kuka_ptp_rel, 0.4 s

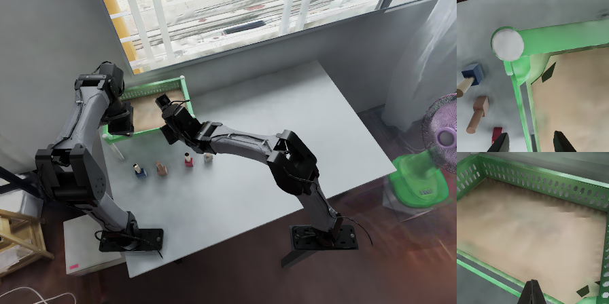R joints 59 123 100 -9 18 10, 356 191 170, 67 53 -53, 63 -78 1, 0. L joints 0 95 88 -75 -1 -97, 325 321 176, 13 3 -99, 98 13 13, 42. Camera -175 -8 937, 47 0 -88, -2 -100 -1

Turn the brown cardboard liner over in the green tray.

R: PTP_REL {A1 -0.02, A2 -0.05, A3 -0.25, A4 0.19, A5 -0.02, A6 -0.01}
L: PTP_REL {A1 -0.05, A2 0.04, A3 0.06, A4 0.19, A5 -0.30, A6 0.07}
L: GRIP(42.0)
